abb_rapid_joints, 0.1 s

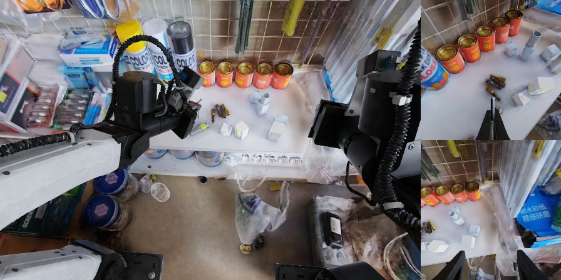R joints 14 53 45 -29 19 14, 302 -209 210, 81 -12 -57, -15 -99 0, 60. L joints -15 85 38 13 20 17, 375 73 109, 67 -53 -52, -65 -76 -6, 3. Camera 56 0 549, 46 6 -89, 7 -100 -3
T_ROB_R: MoveAbsJ [14.4,52.7,45.1,-29.4,18.6,13.6], vmax, fine, tool0;
T_ROB_R: g_MoveTo 60.0;
T_ROB_L: MoveAbsJ [-14.6,85.2,38.2,13.2,19.9,16.7], vmax, fine, tool0;
T_ROB_L: g_MoveTo 3.2;

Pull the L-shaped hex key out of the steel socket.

T_ROB_R: MoveAbsJ [7.1,54.7,56.2,-45.7,8.3,7.1], vmax, fine, tool0;
T_ROB_R: g_MoveTo 60.4;
T_ROB_L: MoveAbsJ [-14.9,85.2,38.5,12.6,19.4,16.0], vmax, fine, tool0;
T_ROB_L: g_MoveTo 0.0;
